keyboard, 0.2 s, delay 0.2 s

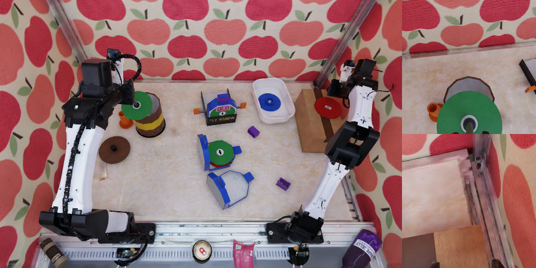R 584 794 698, 9 78 62, 98 5 -21, 40. L -230 573 518, 6 56 83, 100 2 -9, 20. Camera 963, 1 86 51, 100 -1 0

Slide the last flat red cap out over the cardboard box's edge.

R> f9 s2 k1 x1 L> x20
